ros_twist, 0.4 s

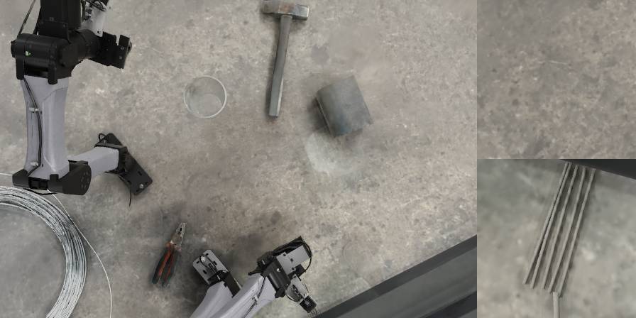R 162 -358 65, 0 -64 -77, -100 -3 2, 2. L 219 401 312, 39 23 -89, 49 -87 0, 92. Camera 241 -27 1134, 3 4 -100, 76 -65 0

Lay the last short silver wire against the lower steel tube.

right_twist: {linear: {x: -0.039, y: -0.103, z: -0.029}, angular: {x: 0.01, y: 0.01, z: -0.30}}
right_gripper: {position: 0.000}
left_twist: {linear: {x: 0.000, y: 0.000, z: 0.000}, angular: {x: 0.00, y: 0.00, z: 0.00}}
left_gripper: {position: 0.092}
